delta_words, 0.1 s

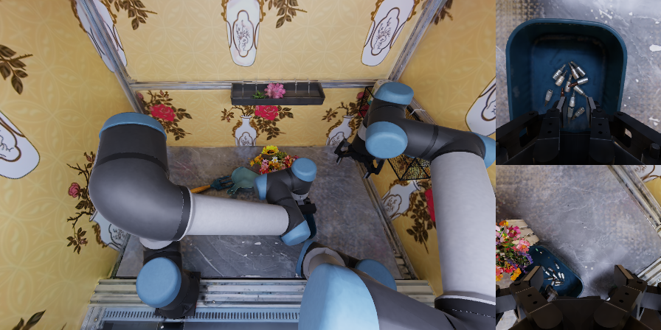R 350 562 446, 1 100 -1, 74 -1 -67, 85. L 162 776 393, 0 100 0, -99 0 -12, 25. Camera 880, -1 77 64, 100 2 0

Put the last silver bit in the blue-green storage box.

L left 130 down 12 away 40 ccw 12 open 1
